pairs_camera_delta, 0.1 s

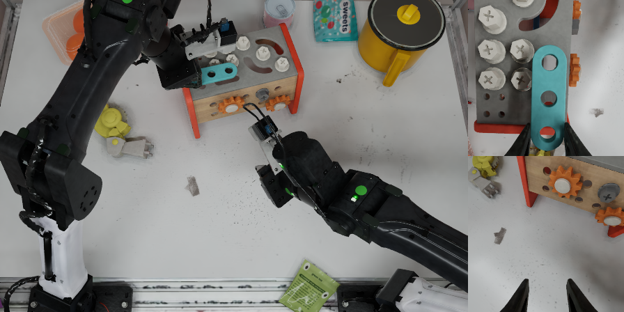R 65 16 765, -41 -22 89, 79 -58 21, 38. L -77 -153 772, 32 21 92, 30 90 -31, 33. Camera 876, 1 -33 -94

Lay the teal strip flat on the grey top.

R: position x=+0 y=+0 z=+0 rotation rx=+0.0 ry=+0.0 rz=+0.1 | L: position x=+6 y=+0 z=-7 rotation rx=+0.2 ry=+2.3 rz=+0.3 grip=-33
